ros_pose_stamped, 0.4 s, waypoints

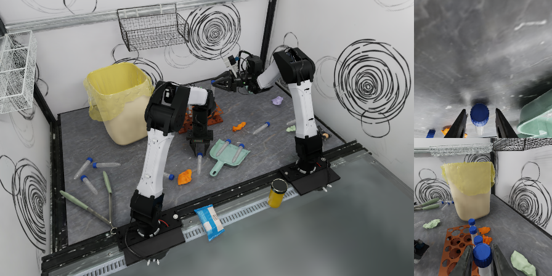R 470 -139 165, 27 96 -2, 96 -27 -6, 21. L 228 36 22, -22 11 -97, -42 -91 0, 31. Camera -439 297 792, 66 -29 -69, -40 -92 0
right_pose: {position: {x: 0.4699, y: -0.1393, z: 0.1653}, orientation: {x: -0.583, y: -0.415, z: -0.543, w: 0.440}}
right_gripper: {position: 0.0207}
left_pose: {position: {x: 0.2280, y: 0.0358, z: 0.0218}, orientation: {x: -0.969, y: 0.215, z: 0.121, w: 0.028}}
left_gripper: {position: 0.0309}

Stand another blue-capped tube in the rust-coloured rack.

right_pose: {position: {x: 0.4705, y: -0.1400, z: 0.1578}, orientation: {x: -0.593, y: -0.405, z: -0.535, w: 0.445}}
right_gripper: {position: 0.0068}
left_pose: {position: {x: 0.2253, y: 0.0383, z: 0.0171}, orientation: {x: -0.969, y: 0.215, z: 0.121, w: 0.029}}
left_gripper: {position: 0.0306}
